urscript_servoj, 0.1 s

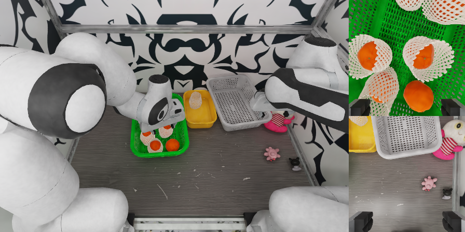R joints 0 -39 1 -158 0 118 45, 325 -304 322, -2 -1 -100, 1 -100 1, 78. L joints 2 6 -28 -148 1 150 -3, 387 107 140, -7 -2 -100, 37 -93 -1, 77. Camera -103 67 858, 62 -1 -79, -1 -100 1
servoj([0.0011, -0.6855, 0.0101, -2.7638, -0.0051, 2.0658, 0.7871]) # right
rq_move(1) # right
servoj([0.0368, 0.1086, -0.4820, -2.5832, 0.0091, 2.6251, -0.0525]) # left
rq_move(2) # left

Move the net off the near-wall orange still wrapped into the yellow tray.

rq_move(0) # right
servoj([0.0391, 0.0126, -0.4982, -2.6837, -0.0595, 2.6760, 0.0477]) # left
rq_move(0) # left
